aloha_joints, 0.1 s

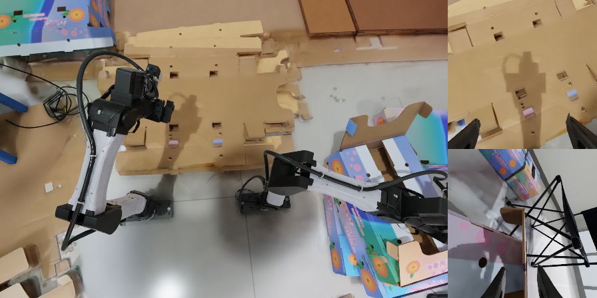R joints -112 82 73 -11 -1 -61, -168 -660 333, -33 -88 -33, -56 -10 82, 32. L joints -20 72 93 -72 2 2, 278 121 333, 58 -25 -78, -39 -92 1, 91. Camera -151 -29 1017, 36 -6 -93, -8 -100 3
[-0.358, 1.257, 1.617, -1.259, 0.042, 0.036, 0.99, -1.952, 1.425, 1.276, -0.196, -0.014, -1.061, 0.35]

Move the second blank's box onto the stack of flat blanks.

[-0.358, 1.257, 1.617, -1.259, 0.042, 0.036, 1.00, -1.932, 1.527, 1.362, -0.182, 0.018, -1.050, 0.24]
